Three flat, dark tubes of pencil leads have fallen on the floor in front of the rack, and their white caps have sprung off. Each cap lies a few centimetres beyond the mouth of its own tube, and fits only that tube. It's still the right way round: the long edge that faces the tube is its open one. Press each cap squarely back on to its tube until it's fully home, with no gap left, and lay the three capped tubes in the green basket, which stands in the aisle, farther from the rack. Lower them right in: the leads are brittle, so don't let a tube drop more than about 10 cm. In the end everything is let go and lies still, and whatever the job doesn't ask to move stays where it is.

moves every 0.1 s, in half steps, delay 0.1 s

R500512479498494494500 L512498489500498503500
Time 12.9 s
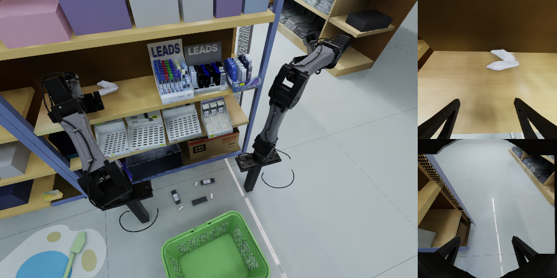C552 R603640478473555579595502531092 L379638402474553581595498532092

R499524456498490489500 L526498478500498506500
R486546414496480480500 L544500453501494507500
R470556378495470473500 L558500430501492510500
R432546355494458463500 L561510412501488510500
R401534350496448456500 L553524403502484509500
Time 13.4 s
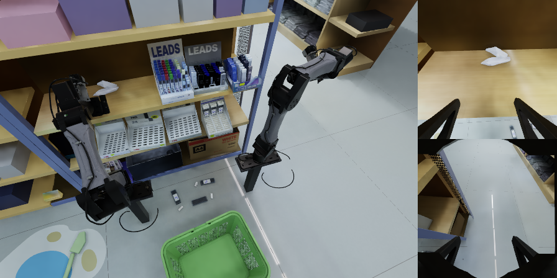C552 R606650466474560576593493537092 L387637396472549583595503530092

R365532361493438453500 L539562420497484503500
R348536372489434454500 L527588442495482497500
R339538391486430457500 L520602480490482495500
R335540405484426461500 L520594504493482495500
R337540420482422465500 L520578520499478496500
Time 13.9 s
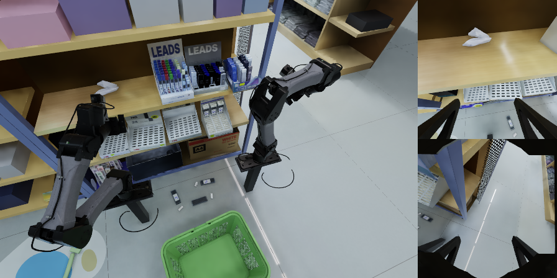C552 R584656444471571564568468566092 L403650387480550584598505521092

R345540423482424468500 L525568526502478496500
R363540423484428469500 L538562531506482498500
R376542422485430471500 L547562533509484495500
R394542425488432474500 L553560530513486494500
R406546429489432475500 L558558527515486490500
